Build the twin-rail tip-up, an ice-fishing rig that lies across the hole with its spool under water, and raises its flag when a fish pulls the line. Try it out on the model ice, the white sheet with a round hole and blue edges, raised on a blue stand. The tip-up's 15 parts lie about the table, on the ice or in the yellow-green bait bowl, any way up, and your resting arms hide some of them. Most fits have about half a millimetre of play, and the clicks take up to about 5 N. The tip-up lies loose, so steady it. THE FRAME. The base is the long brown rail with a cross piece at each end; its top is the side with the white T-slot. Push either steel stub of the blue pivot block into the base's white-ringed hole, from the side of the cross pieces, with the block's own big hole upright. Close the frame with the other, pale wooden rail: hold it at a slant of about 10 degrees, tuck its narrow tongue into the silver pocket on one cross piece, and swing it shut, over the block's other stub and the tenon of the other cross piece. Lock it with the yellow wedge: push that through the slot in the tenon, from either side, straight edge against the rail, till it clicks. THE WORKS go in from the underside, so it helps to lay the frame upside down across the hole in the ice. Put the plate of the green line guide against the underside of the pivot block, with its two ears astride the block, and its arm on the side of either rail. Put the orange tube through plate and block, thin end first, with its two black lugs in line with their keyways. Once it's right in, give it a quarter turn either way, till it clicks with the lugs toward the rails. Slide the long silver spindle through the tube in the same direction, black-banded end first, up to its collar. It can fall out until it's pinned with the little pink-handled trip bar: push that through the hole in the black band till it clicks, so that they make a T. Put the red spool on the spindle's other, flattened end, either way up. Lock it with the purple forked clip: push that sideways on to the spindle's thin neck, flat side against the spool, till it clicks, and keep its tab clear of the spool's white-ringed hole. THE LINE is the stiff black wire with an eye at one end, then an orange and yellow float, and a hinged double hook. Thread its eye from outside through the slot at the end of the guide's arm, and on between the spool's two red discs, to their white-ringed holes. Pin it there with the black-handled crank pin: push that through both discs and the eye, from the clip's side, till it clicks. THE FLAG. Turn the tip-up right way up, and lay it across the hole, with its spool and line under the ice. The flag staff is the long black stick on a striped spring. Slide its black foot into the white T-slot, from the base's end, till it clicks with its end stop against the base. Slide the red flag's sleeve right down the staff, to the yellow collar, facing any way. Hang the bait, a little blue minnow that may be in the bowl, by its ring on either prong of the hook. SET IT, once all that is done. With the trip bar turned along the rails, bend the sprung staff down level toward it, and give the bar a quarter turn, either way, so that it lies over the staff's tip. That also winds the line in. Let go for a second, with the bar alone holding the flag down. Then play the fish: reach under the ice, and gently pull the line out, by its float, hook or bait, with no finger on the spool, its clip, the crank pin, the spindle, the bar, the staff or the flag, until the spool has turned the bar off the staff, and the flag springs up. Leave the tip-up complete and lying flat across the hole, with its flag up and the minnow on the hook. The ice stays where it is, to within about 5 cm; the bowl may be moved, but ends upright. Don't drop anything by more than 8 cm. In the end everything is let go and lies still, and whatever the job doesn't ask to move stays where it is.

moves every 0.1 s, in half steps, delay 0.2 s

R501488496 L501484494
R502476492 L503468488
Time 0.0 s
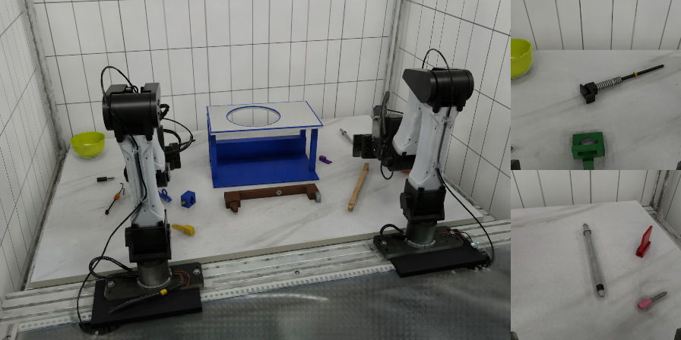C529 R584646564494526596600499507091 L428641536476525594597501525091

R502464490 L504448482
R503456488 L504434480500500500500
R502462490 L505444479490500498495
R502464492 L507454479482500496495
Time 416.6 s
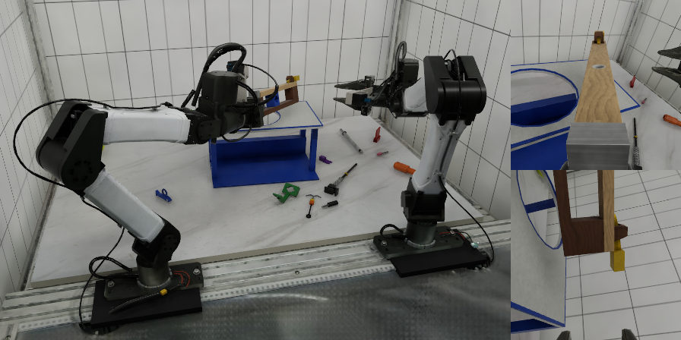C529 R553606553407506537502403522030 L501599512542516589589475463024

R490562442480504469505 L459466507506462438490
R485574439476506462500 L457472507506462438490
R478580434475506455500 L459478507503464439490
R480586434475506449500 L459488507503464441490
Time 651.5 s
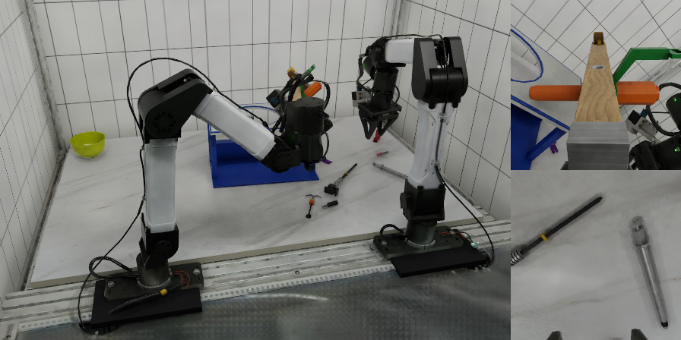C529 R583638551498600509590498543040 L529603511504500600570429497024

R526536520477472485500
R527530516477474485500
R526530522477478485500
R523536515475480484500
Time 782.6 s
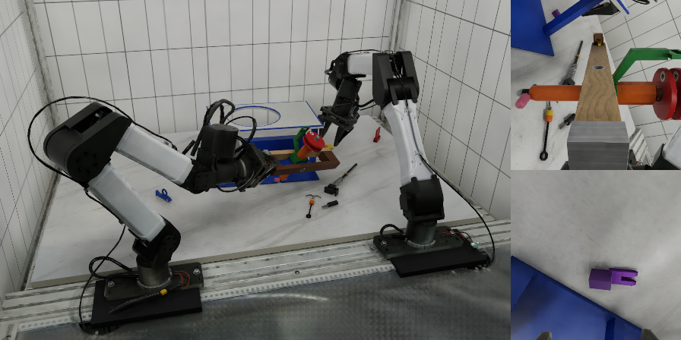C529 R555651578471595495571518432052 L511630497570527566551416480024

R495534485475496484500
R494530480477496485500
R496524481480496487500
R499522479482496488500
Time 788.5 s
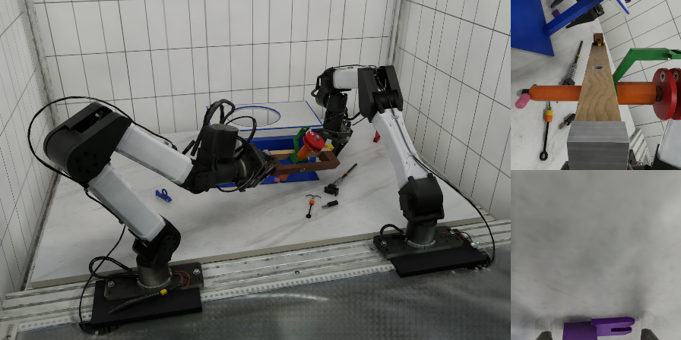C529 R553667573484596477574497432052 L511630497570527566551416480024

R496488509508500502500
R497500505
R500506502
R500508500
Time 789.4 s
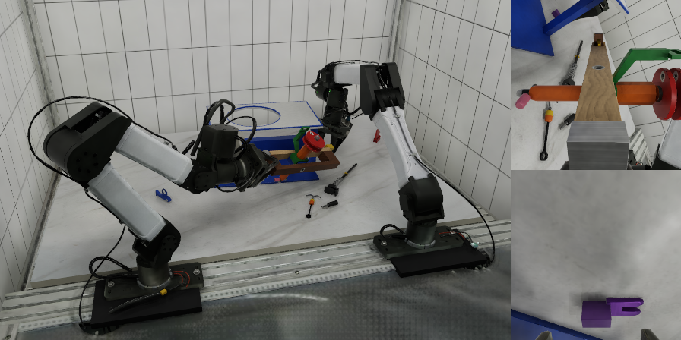C529 R552663575482597483574502432052 L511630497570527566551416480024

R501508496
R501508496
R501506496
R501506496
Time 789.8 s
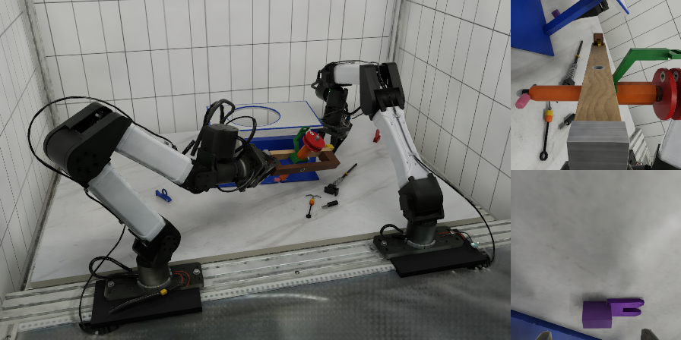C529 R552663575482597483574502432052 L511630497570527566551416480024

R501506496
R501506496
R501506496
R503506497
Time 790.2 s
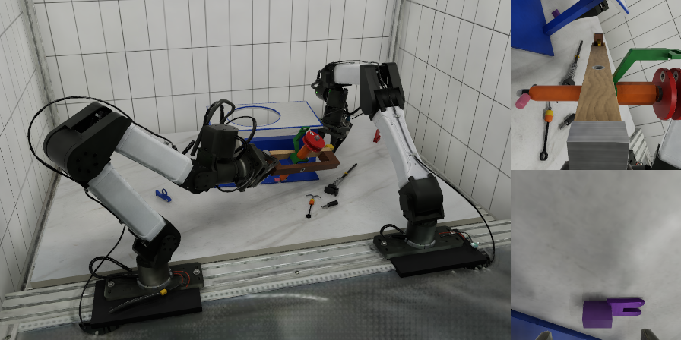C529 R552663575482597483574502432052 L511630497570527566551416480024

R501512496
R499518496
R499518496
R497516497
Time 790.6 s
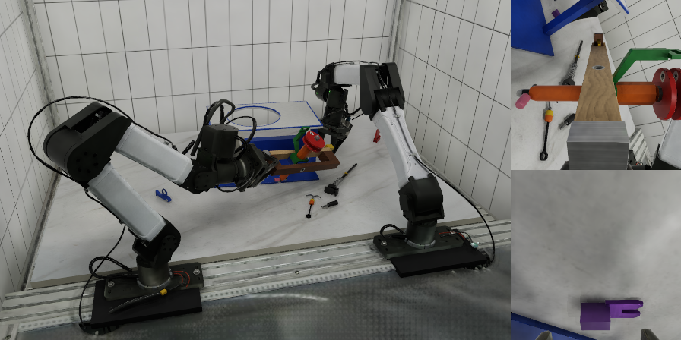C529 R553664575482597482574501432052 L511630497570527566551416480024

R496514501
R497508503
R497504503
R499500504
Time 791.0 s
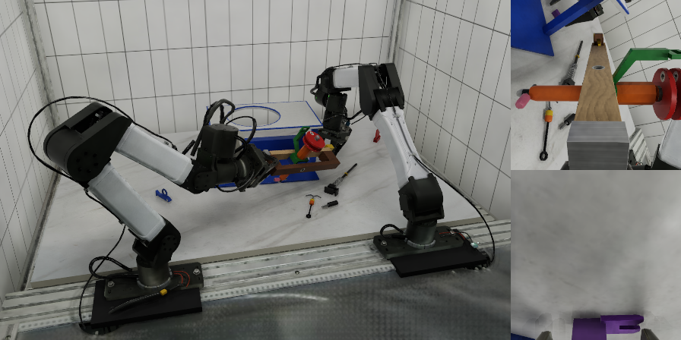C529 R552667574483597481574500432052 L511630497570527566551416480024

hold
hold
R500498500500500500460
R500496498500500500460
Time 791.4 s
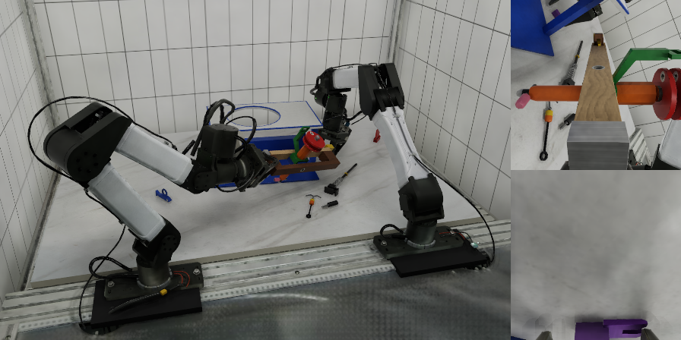C529 R552667574483597481574500432052 L511630497570527566551416480024

R500498498500500500468
R502500498500500500482
R500500498500500500483
R500498500500500500483
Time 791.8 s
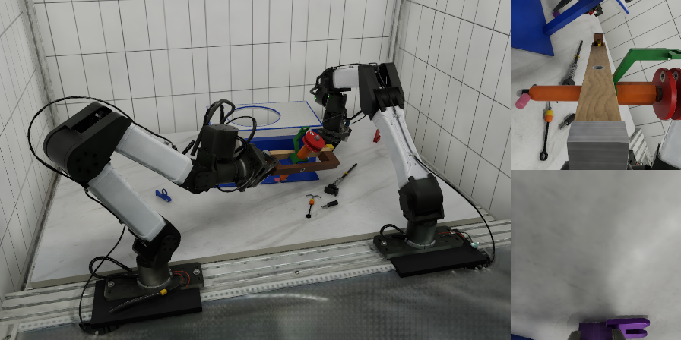C529 R552667574483597482574500432018 L511630497570527566551416480024

hold
R514480503
R526462504
R550444497500492500490
R569432487500484500490
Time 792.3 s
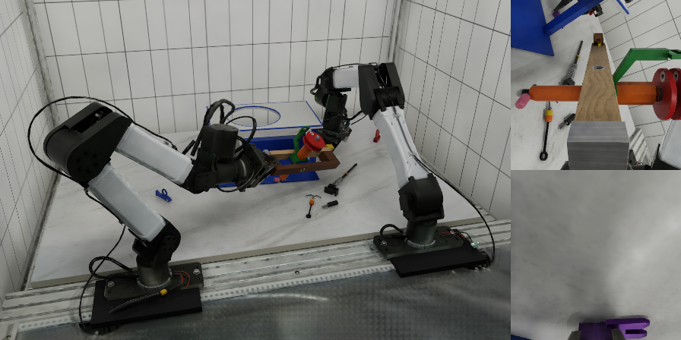C529 R552667573483597481574500432018 L511630497570527566551416480024

R584446472500470498490
R588466456498458498490
R579494442495448497490
R572508442492444498490
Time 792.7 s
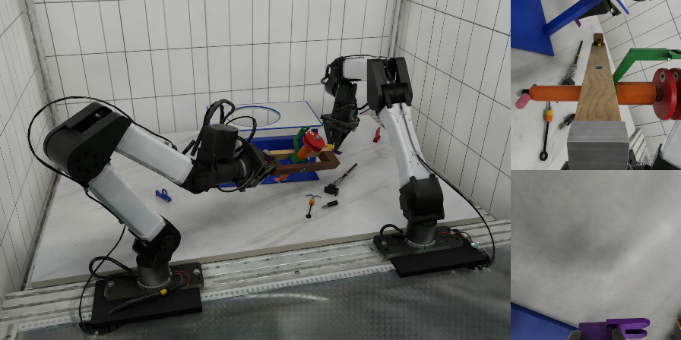C529 R562657572484597483579502439018 L511630497570527566551416480024

R567512447494442499490
R565510455498444500490
R566506460502444502490
R566504462503444503490
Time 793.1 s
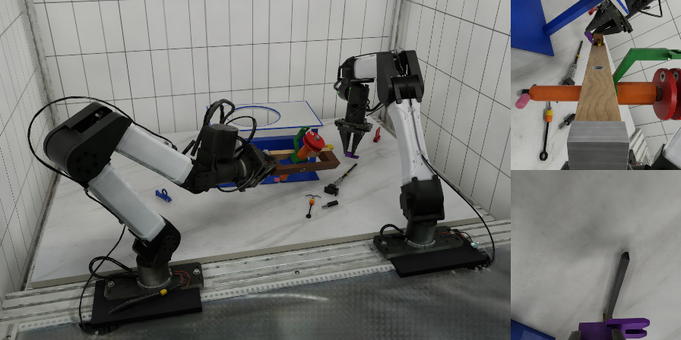C529 R572658561491596475592498461018 L511630497570527566551416480024

R566506463503444503490
R561510465502446502490
R544510479502460502490
R538516486502466502490
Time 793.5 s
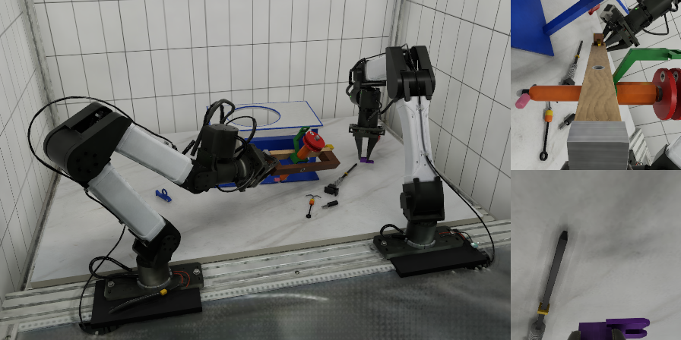C529 R581658554496596474599499484018 L511630497570527566551416480024

R534522487500470502490
R532524485500472502490
R525516491500480502490
R516516500502486502490
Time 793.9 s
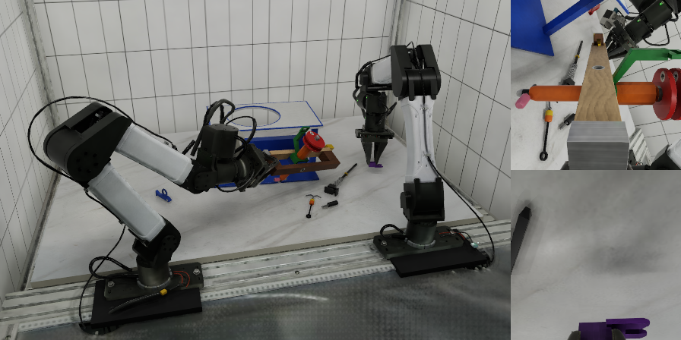C529 R586661550500596473600500499018 L511630497570527566551416480024

R510518502502492502490
R508522500
R508524500
R508524500
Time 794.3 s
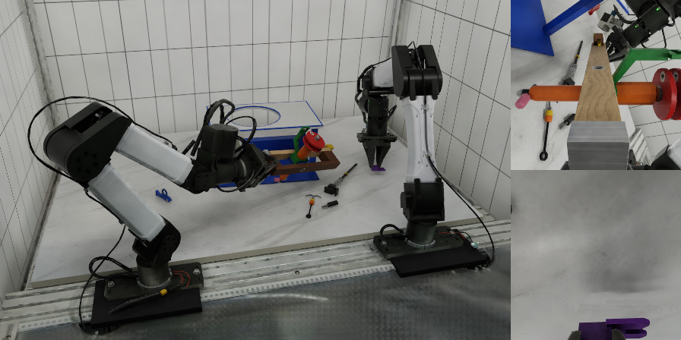C529 R587663550501597474600500504018 L511630497570527566551416480024

R508526500
R509524498
R509520498
R509516498
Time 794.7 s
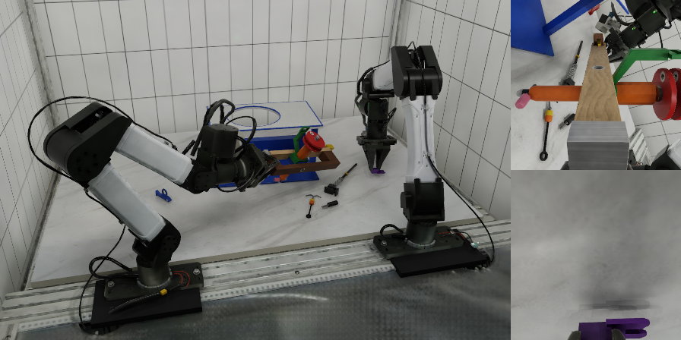C529 R587665550501597476600500504018 L511630497570527566551416480024

R509516496
R508514494494498501490
R508514494494498501490
R508514494494498501490
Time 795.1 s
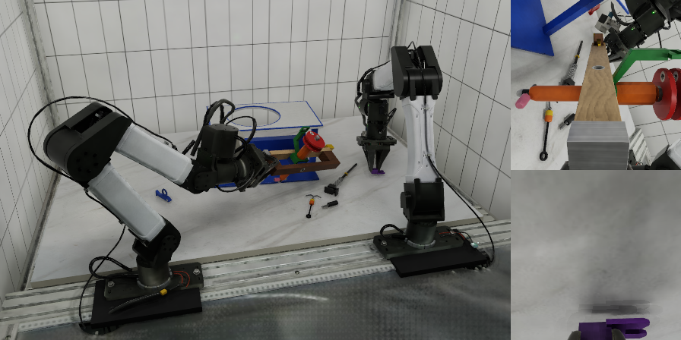C529 R587665551501597476600500504018 L511630497570527566551416480024

R508514494494498501490
R508514494494498501490
R508514494494498501490
R506514493494500501490
R506514493494500501490
R506514493494500501490
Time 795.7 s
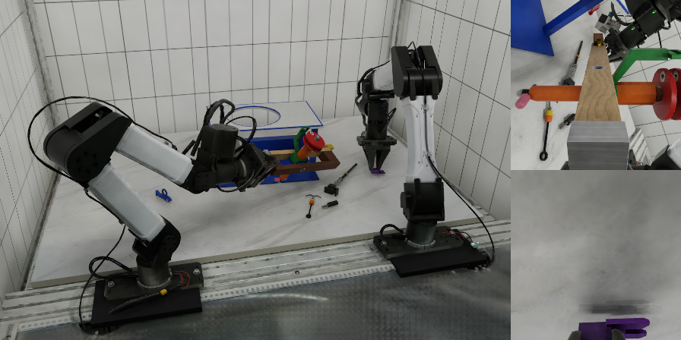C529 R587665551501597476600500505018 L511630497570527566551416480024

R506514493494500501490
R506514493494500501490
R506514493494500501490
R505514495494500501490
R503512495
R501510496
R498506498
R498504498
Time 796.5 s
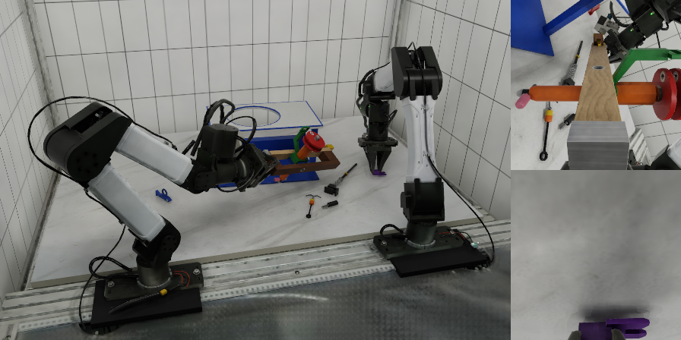C529 R588666550501597475600500505018 L511630497570527566551416480024

R498504498
R498504498
R498504498
R498504498
R498504498
R498502498498500502514
R498500500500500502514
R500498500500500500512
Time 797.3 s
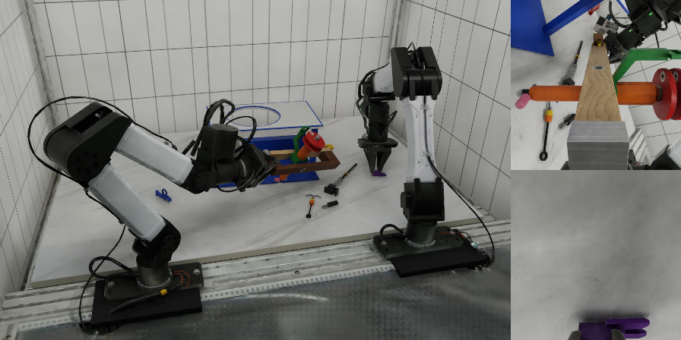C529 R588667550501597474600500505018 L511630497570527566551416480024

hold
hold
hold
hold
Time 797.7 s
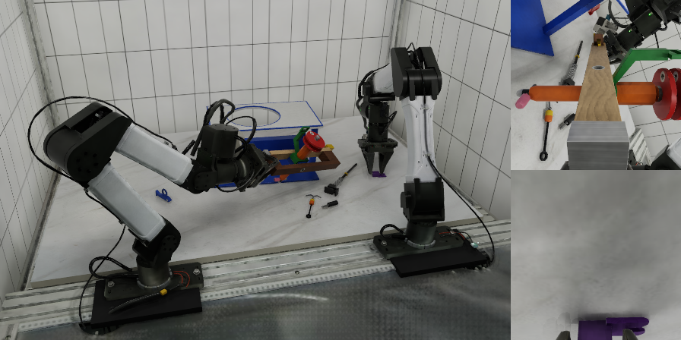C529 R588667550501597474600500505030 L511630497570527566551416480024

hold
R499482504
R498466508
R499452512
R499444514
R500442510
R501442506
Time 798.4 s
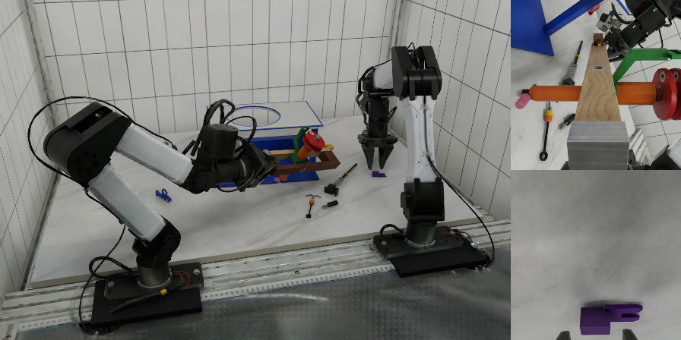C529 R588662552501597475600500505030 L511630497570527566551416480024

R500458500
R501476494
R500490490
R501492494
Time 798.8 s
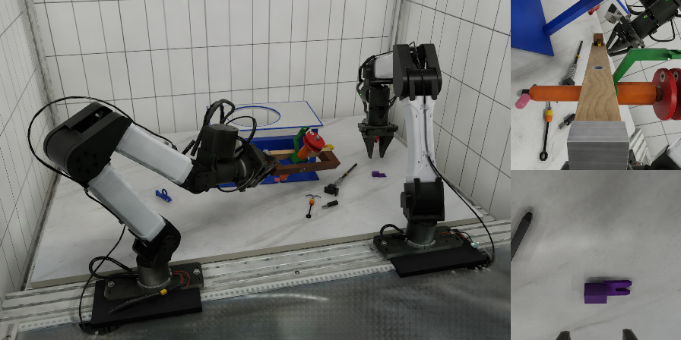C529 R588656554501597475600500505030 L511630497570527566551416480024

R500494498
R500494500
R500494500
R500494500
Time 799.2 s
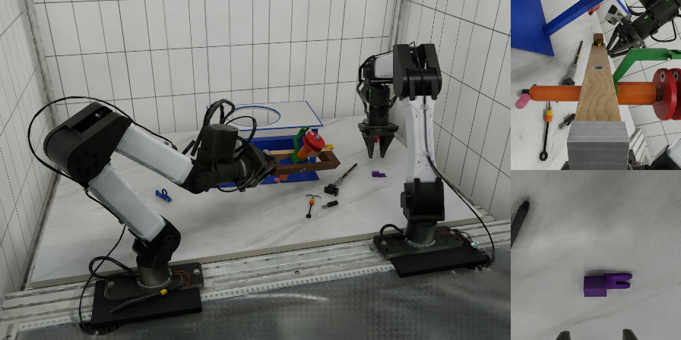C529 R588655553501596474600500505030 L511630497570527566551416480024

R500494500
R500494502
R500494500
R500494502
R500494502
R500494502
R502494502
R499494504
R499494504
R500494502
R499494504
R499494504
R499494504
R501494504
R499494504
R499496504
R500496502
R500496502
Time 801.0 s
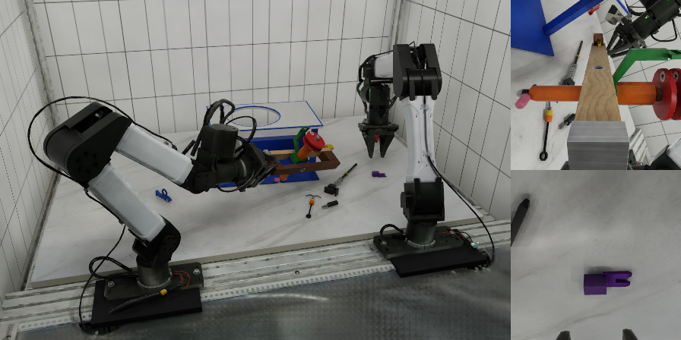C529 R588655553501596473600500505030 L511630497570527566551416480024

R500496502502506498500 L502492492502506500490
R500498502505514497500 L503484486502510500490
R498498500507524495500 L505474477502516500490
R496498499512532492500 L506464473502520500490
R496496499514542491500 L507458471502524500490
R495490505521548488500 L507460467502526502490
R495484511525552487500 L508466465499526504490
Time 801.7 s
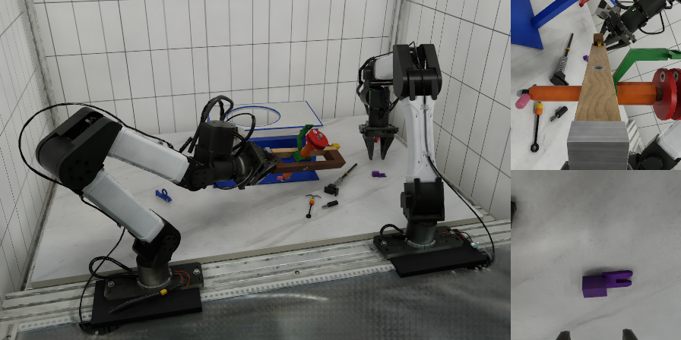C529 R588657552502596472600497496030 L512626494575525561548416476024

R495486511525552487500 L506474462499526506490
R495488511521538490500 L504488472496520507490
R493490511521538490506 L502492474496518507490
R492490510521538488506 L501492476499516506490
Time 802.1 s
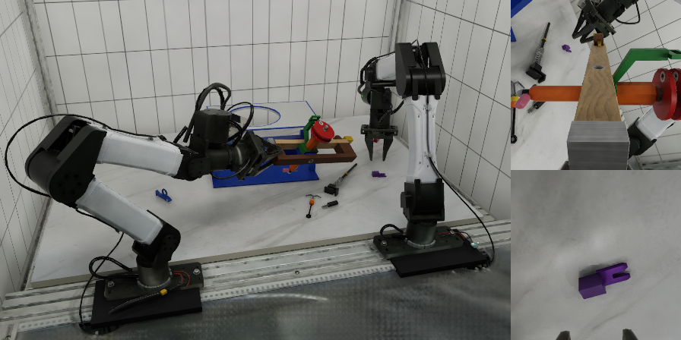C529 R588656551502598478595492470030 L513619490582523552544415469024

R492488508519534490500 L500492480499514504490
R493486511521538488500 L499490485502510502490
R496486509523542487500 L500492492502506502490
R496488507523548487500 L499492496
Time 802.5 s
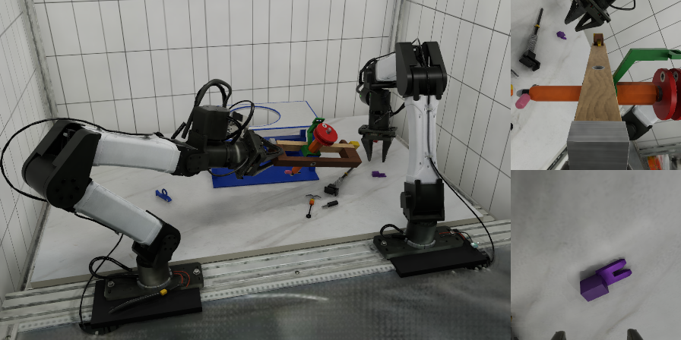C529 R587657551503598482589489455036 L514619487585526547543416468024

R494488507526550485500 L499492496
R493488511526552485500 L499492496
R495488511526554485500 L499490496
R495488511526554485506 L498490498
